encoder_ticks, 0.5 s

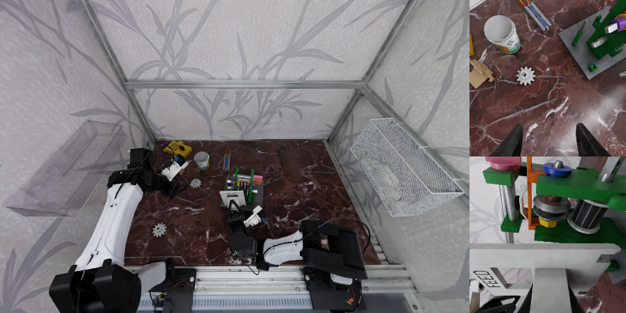R joints 78 112 45 57 65 92, 239 63 145, 98 20 -6, -4 -14 -99, 25. L joints 9 74 67 -58 27 43, 298 275 210, 44 -38 -81, -65 -76 1, 54. Camera -51 61 800, 64 -1 -77, -1 -100 0
2933,3324,2556,2698,2793,3094,25,2154,2887,2808,1385,2351,2534,54

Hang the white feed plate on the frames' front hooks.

2884,3333,2534,2830,2812,3092,14,2152,2887,2818,1372,2342,2539,55
